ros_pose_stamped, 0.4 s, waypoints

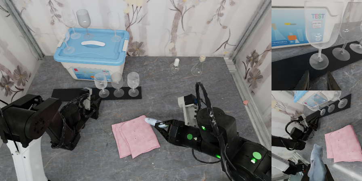R 207 -73 218, 50 70 -51, 15 -65 -75, 21. L 422 198 38, 91 -33 -24, -34 -94 3, 32. Camera -6 -2 712, 58 2 -81, 2 -100 -1
right_pose: {position: {x: 0.2075, y: -0.0733, z: 0.2179}, orientation: {x: -0.868, y: 0.040, z: -0.267, w: 0.418}}
right_gripper: {position: 0.0208}
left_pose: {position: {x: 0.4222, y: 0.1982, z: 0.0383}, orientation: {x: 0.778, y: -0.127, z: 0.605, w: 0.116}}
left_gripper: {position: 0.0323}

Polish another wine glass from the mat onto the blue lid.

right_pose: {position: {x: 0.2073, y: -0.0731, z: 0.2179}, orientation: {x: -0.868, y: 0.041, z: -0.267, w: 0.418}}
right_gripper: {position: 0.0000}
left_pose: {position: {x: 0.4697, y: 0.1783, z: 0.0399}, orientation: {x: 0.751, y: -0.136, z: 0.635, w: 0.122}}
left_gripper: {position: 0.0325}
